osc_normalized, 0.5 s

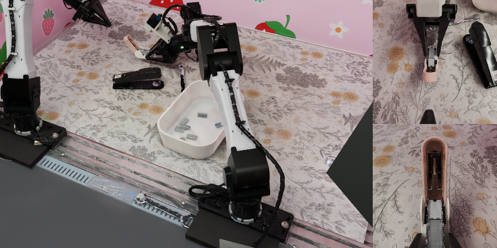R 419 175 37, -17 86 -48, 98 19 -1, 27. L 390 308 131, 16 -77 -62, -98 -19 -1, 0. Camera -535 -444 795, 65 34 -69, 45 -89 -2

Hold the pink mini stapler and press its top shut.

[0.005, 0.000, -0.002, 0.000, 0.000, 0.000, 1.00, 0.054, -0.106, -0.214, -0.001, 0.003, -0.047, 1.00]
